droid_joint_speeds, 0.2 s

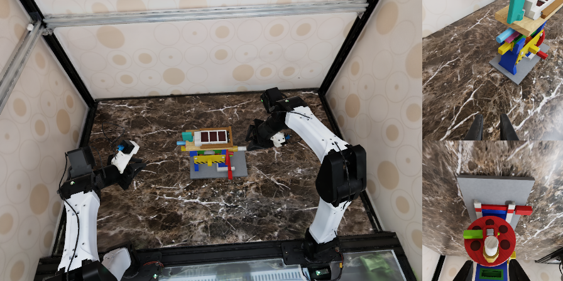R joints 16 108 94 -65 -26 108, 362 -129 148, 5 47 -88, -100 2 -4, 34. L joints 16 62 47 -40 50 48, 278 253 201, 57 -63 -53, -74 -67 0, 19. Camera -113 46 927, 54 -4 -84, -7 -100 0

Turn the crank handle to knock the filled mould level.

[0.08, 0.03, -0.13, 0.20, 0.01, 0.09, 0.62, 0.00, 0.00, 0.00, 0.00, 0.00, 0.00, 0.80]
